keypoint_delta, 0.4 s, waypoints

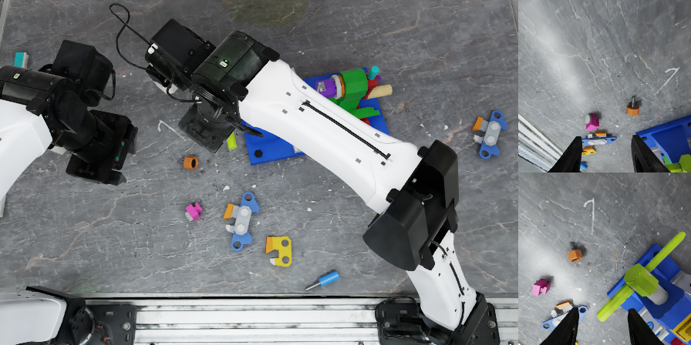R -66 660 305, -15 96 22, 58 -9 81, 46. L -211 685 244, 16 99 1, 25 -5 97, 47. Camera 815, 1 95 32, 100 -1 0

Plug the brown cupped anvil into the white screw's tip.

R461556499522503452494512478 L452456462502500501496499493
